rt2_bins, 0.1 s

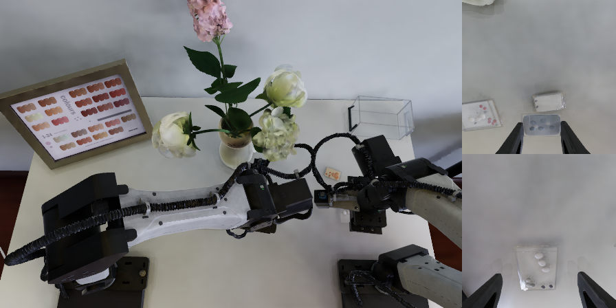R 146 -260 32, -1 3 -100, 100 -8 -1, 77. L 125 -17 56, 13 -3 -99, -16 -99 1, 39. Camera -19 27 791, 37 1 -93, 1 -100 0

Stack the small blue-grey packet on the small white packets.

0 127 128 128 128 130 128 44 128 131 122 131 128 128 180
